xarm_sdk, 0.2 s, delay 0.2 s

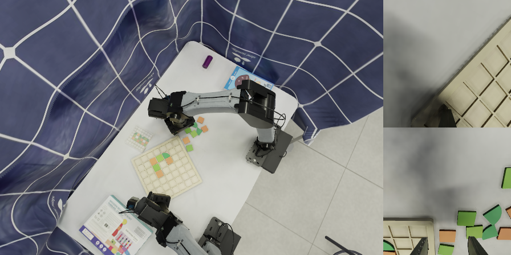R 326 -97 59, 0 1 -100, -49 -87 -1, 42. L 259 200 20, 45 -12 -88, 28 -92 26, 0. Camera 158 94 974, 14 -22 -97, -85 -53 0
right.set_servo_cartesian([326.0, -96.8, 59.2, -179.5, 0.6, -29.5])
right.set_gripper_position(386)
left.set_servo_cartesian([259.3, 200.4, 19.6, 163.3, -22.5, 23.6])
left.set_gripper_position(0)

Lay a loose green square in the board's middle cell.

right.set_servo_cartesian([326.1, -160.9, 51.5, -179.7, 0.3, -27.2])
right.set_gripper_position(393)
left.set_servo_cartesian([250.8, 202.2, 10.8, 164.2, -20.9, 23.3])
